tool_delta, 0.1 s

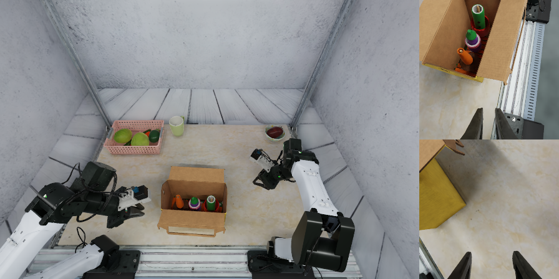R 202 702 410, -49 83 26, 62 12 77, 46. L -217 622 243, 59 79 14, 23 0 -97, 15. Camera 875, 0 75 66, 100 -1 0

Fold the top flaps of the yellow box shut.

R517480518523511478493 L474517517502524496494
